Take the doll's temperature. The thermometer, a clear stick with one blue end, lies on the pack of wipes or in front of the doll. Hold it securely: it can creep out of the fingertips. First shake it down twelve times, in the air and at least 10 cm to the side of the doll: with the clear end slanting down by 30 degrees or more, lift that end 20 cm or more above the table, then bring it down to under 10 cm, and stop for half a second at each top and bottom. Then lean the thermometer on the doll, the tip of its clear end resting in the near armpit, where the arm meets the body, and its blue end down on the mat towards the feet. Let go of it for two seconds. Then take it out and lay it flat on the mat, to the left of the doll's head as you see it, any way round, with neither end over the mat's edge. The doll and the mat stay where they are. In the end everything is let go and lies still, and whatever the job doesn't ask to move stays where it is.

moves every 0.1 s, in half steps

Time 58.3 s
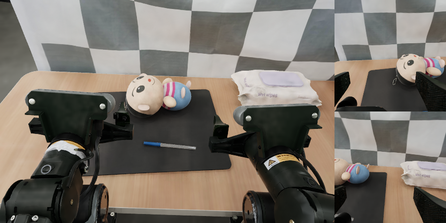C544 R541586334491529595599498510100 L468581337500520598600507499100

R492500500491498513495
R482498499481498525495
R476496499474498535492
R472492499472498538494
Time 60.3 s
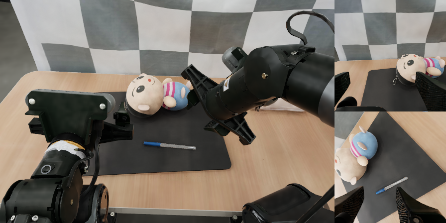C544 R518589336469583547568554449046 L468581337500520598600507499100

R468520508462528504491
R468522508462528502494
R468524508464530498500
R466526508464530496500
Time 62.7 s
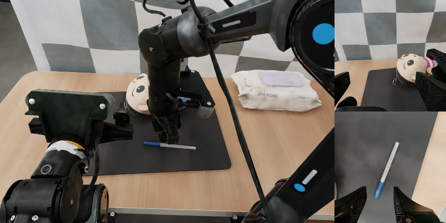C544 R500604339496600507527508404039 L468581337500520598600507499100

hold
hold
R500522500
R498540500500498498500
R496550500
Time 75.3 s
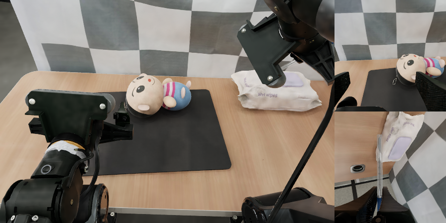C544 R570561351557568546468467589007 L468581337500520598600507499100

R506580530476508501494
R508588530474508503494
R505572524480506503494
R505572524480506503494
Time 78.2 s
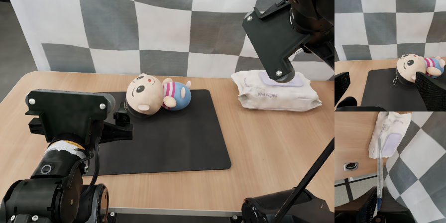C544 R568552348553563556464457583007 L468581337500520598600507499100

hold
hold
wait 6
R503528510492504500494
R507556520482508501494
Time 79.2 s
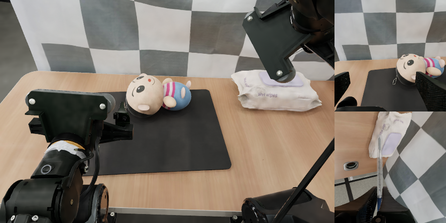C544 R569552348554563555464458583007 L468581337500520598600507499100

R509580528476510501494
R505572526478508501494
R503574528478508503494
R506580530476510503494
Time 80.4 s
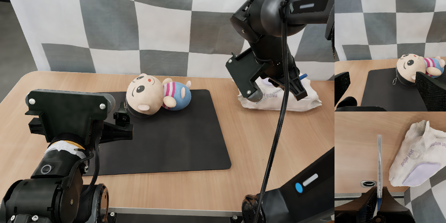C544 R572585359560577519477493597007 L468581337500520598600507499100

R500510504
R500508504
R500508502
R500510502
R500508502
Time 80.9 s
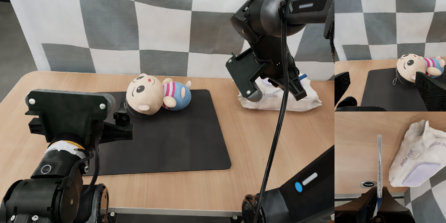C544 R572585359560578519478493597007 L468581337500520598600507499100

R500506500
R495458484516494501494
R490412466530488500494
R486378455540482500494
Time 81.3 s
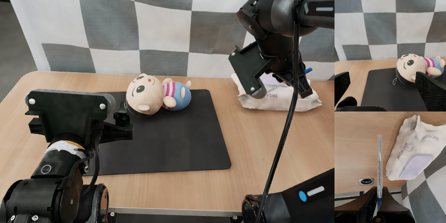C544 R572577357558575530475481595007 L468581337500520598600507499100

R483368449542480498494
R483368443540480498494
R485370441540482498494
R492412460526488497494
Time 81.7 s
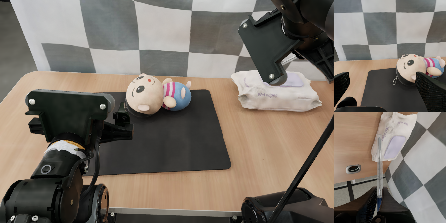C544 R569555350554564554466458584007 L468581337500520598600507499100

R497456476510494497494
R499486490
R502494492
R502494494
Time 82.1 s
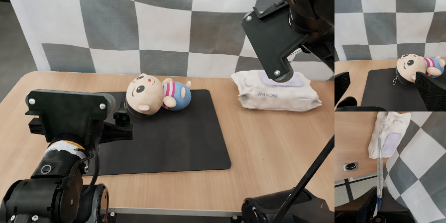C544 R569552348554563556464457583007 L468581337500520598600507499100

R502494494
R502496494
R500496496
hold
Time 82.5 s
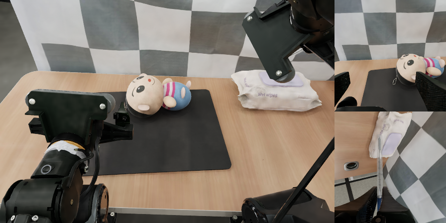C544 R568552348554563556464457583007 L468581337500520598600507499100

hold
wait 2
R505528510492504500494
R507556520482506501494
R509580528476510501494
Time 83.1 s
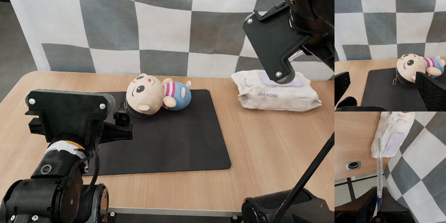C544 R570554348556565552465461585007 L468581337500520598600507499100

R503572528480508501494
R501576528480508503494
R504582530476510503494
R508590532474512503494
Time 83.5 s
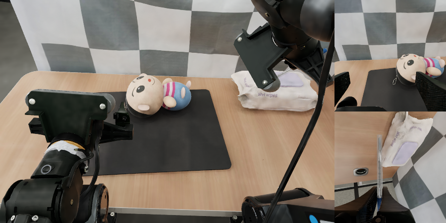C544 R570567353558571539469474592007 L468581337500520598600507499100

R505572526480510503494
R505574526480510503494
R507580526478510503494
R510590530474512503494
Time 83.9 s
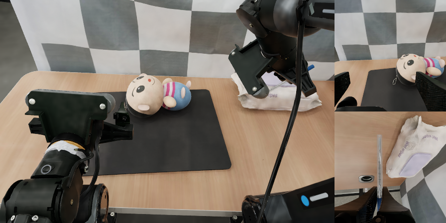C544 R572579357560576526475487596007 L468581337500520598600507499100

R505570524482510503494
R503540516492506502494
R500518508
R502510506
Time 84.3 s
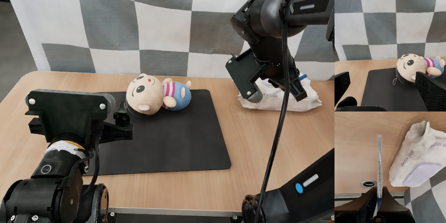C544 R572585359560577520477493597007 L468581337500520598600507499100

R502508506
R500508506
R500506504
R500504502
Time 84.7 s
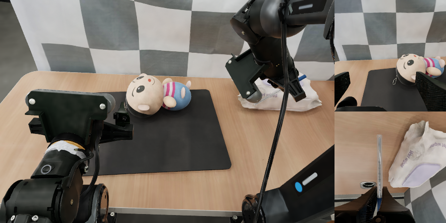C544 R572586359560578520478492597007 L468581337500520598600507499100

hold
R495456484514494501494
R490410466528488501494
R485376453540482500494
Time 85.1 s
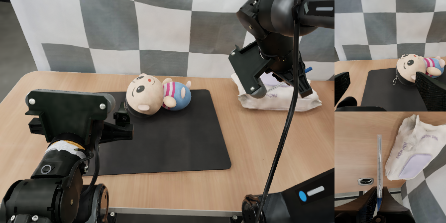C544 R572576358558575531475480595007 L468581337500520598600507499100

R481368447542480498494
R483372441538480498494
R485372441538482498494
R492414458524488499494
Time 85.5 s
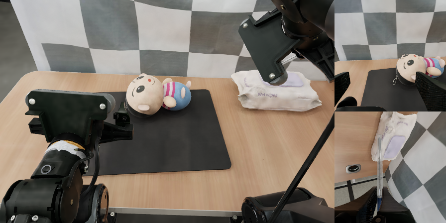C544 R569555350554564554465459584007 L468581337500520598600507499100

R497458476510494499494
R497490488
R498500492
R498500492
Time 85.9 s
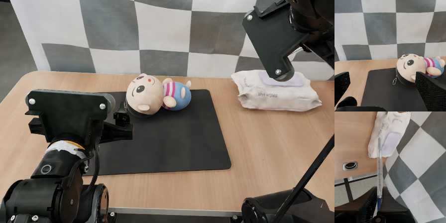C544 R569552349554562556464457583007 L468581337500520598600507499100

R500498492
R500500494
R500500496
hold
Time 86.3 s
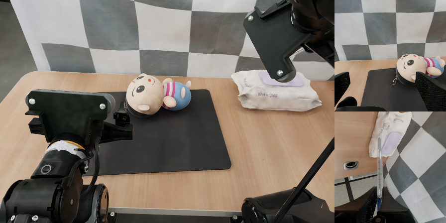C544 R569551348554563556464457583007 L468581337500520598600507499100

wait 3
R503528510492504500494
R505556520482508501494
R507580528476510501494
R505572526480508501494
R505572528480508501494
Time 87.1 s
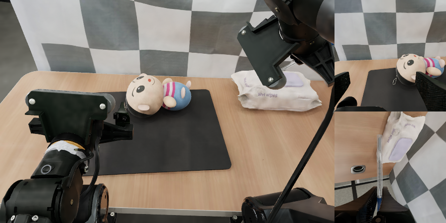C544 R570561351557569546467468589007 L468581337500520598600507499100

R506580532476510501494
R510586534474512501494
R507570526480510503494
R507570526482510503494
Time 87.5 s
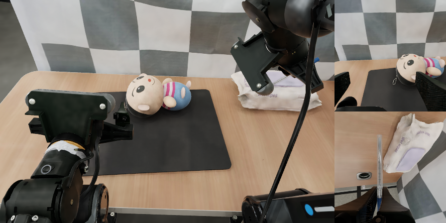C544 R571573355559574533472480594007 L468581337500520598600507499100

R509578528480510501494
R510588532476512501494
R507570526480510501494
R507538516490506501494
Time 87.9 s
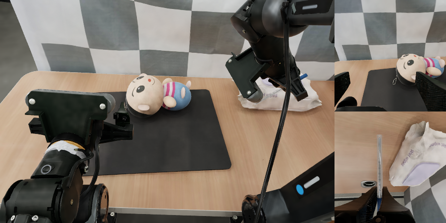C544 R572585358560578520477493597007 L468581337500520598600507499100

R505514510
R504506506
R502506506
R502506506
R502506506
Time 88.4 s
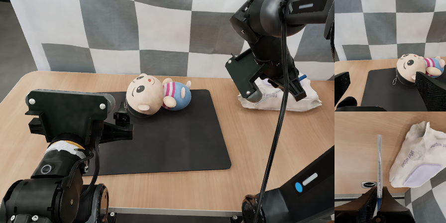C544 R572585359560578519478494597007 L468581337500520598600507499100

R502506504
R502504502
R497456486516494501494
R490410468530486500494
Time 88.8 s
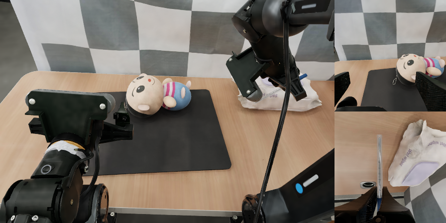C544 R572582358559577524478488597007 L468581337500520598600507499100

R488376455540482498494
R483368449542480498494
R485370443540480496494
R487370441540480496494
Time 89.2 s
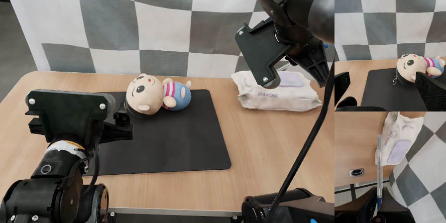C544 R569560352555567549468463587007 L468581337500520598600507499100

R492412458526486497494
R499454476512494497494
R499486490
R502496494
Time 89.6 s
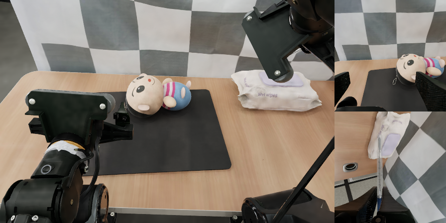C544 R568552348553563557464456582007 L468581337500520598600507499100

R502496494
R502496494
R502496494
R502496496
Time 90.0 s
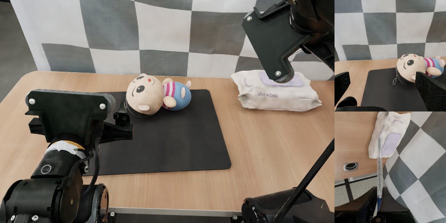C544 R568552348554563557464456582007 L468581337500520598600507499100

hold
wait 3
R503528510490504501494
R507556520480508499494
R509578528474510499494
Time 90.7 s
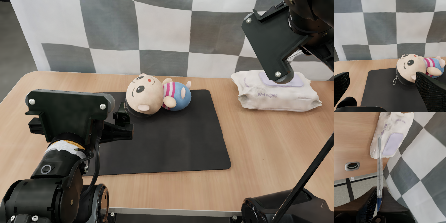C544 R569555349555565553465461585007 L468581337500520598600507499100

R507572524478508501494
R505574526480508503494
R506582530478510503494
R506590532474512503494
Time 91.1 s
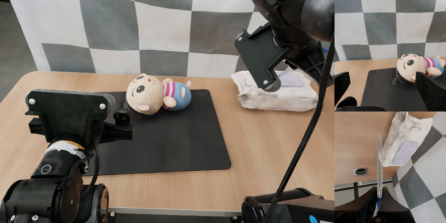C544 R571567353558571540469474592007 L468581337500520598600507499100

R503574526480510503494
R505574526480510503494
R507580526478512503494
R510590530474512503494
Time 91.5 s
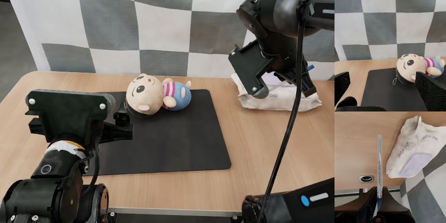C544 R572579357560576526475487596007 L468581337500520598600507499100

R507570524480510503494
R503540516492506502494
R500518508
R500510506
